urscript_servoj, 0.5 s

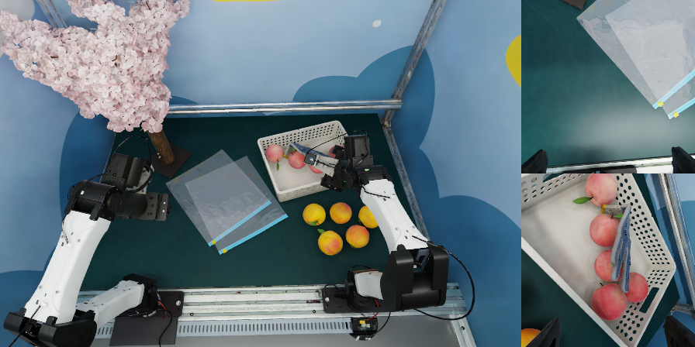R joints 5 72 58 -32 -9 -64, 351 -245 195, 66 21 -72, 74 -36 57, 78. L joints -15 58 73 -81 -4 -9, 197 266 242, 41 -4 -91, -9 -100 0, 91. Camera -194 -35 966, 56 0 -83, -2 -100 -2
servoj([0.0944, 1.2504, 1.0068, -0.5657, -0.1570, -1.1109]) # right
rq_move(38) # right
servoj([-0.2576, 1.0101, 1.2744, -1.4116, -0.0698, -0.1567]) # left
rq_move(1) # left

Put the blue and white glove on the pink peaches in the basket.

servoj([0.1371, 1.2715, 1.2018, -0.8725, -0.0858, -0.6748]) # right
rq_move(0) # right
rq_move(0) # left
